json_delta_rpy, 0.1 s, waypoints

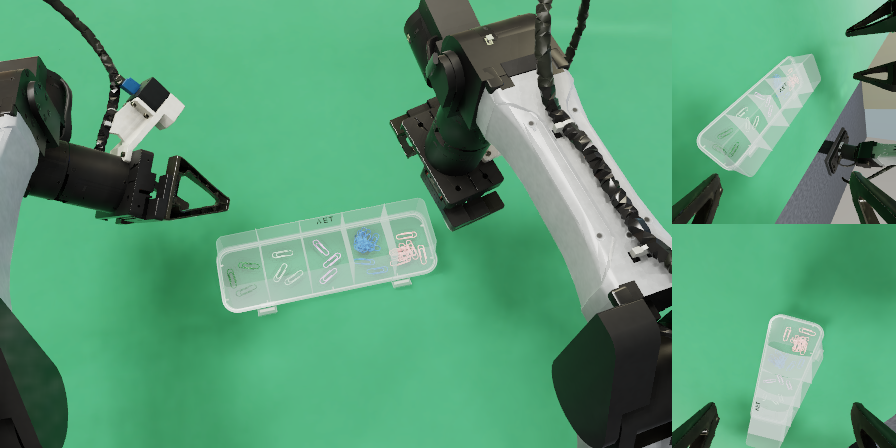R 400 -114 155, 8 6 -99, -92 -38 -10, 93. L 384 146 172, 1 -78 -62, -34 -59 73, 93. Camera 65 18 807, 41 -3 -91, -6 -100 0

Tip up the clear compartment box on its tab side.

{"right": {"position": {"x": -4.3, "y": 26.3, "z": -34.0}, "rotation": {"roll": -2.9, "pitch": 4.4, "yaw": -12.0}}, "left": {"position": {"x": 2.2, "y": -28.2, "z": -18.0}, "rotation": {"roll": -11.2, "pitch": 5.0, "yaw": -1.5}}}
